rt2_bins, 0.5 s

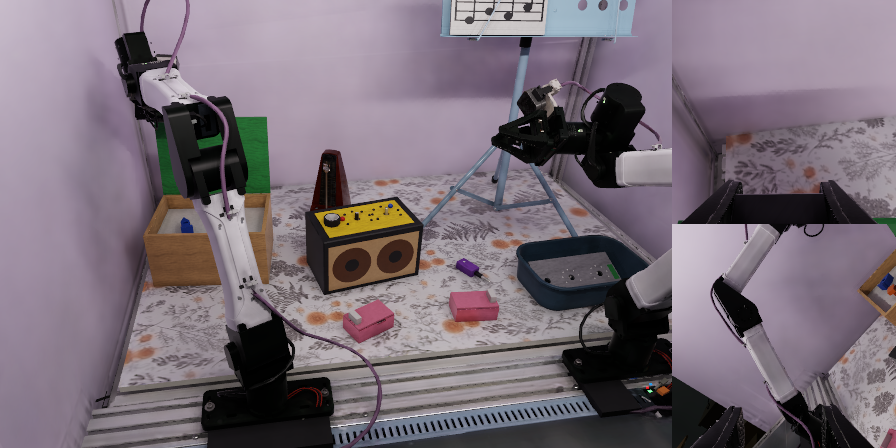R 237 -129 345, 11 99 4, 62 -3 -78, 30. L 555 463 311, 87 -10 -49, -12 -99 0, 30. Camera -568 289 688, 84 -13 -52, -15 -99 1

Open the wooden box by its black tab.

0 128 128 128 128 128 128 173 129 126 127 128 127 128 184
